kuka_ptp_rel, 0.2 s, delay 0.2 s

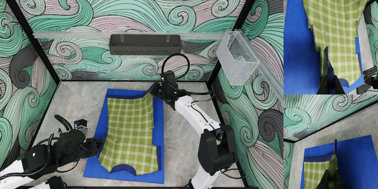R joints 20 98 81 -21 -5 41, 465 -123 232, 71 35 -61, -8 -83 -56, 11. L joints -54 44 46 -45 -9 -56, 166 119 219, 55 -49 -67, -8 -83 55, 11. Camera -117 -55 885, 64 0 -77, 0 -100 1

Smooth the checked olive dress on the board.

R: PTP_REL {A1 2.62, A2 3.33, A3 2.93, A4 -3.52, A5 7.09, A6 -1.76}
R: GRIP(0.0)
L: PTP_REL {A1 -3.58, A2 5.25, A3 0.86, A4 -2.22, A5 -5.38, A6 -0.69}
L: GRIP(0.0)
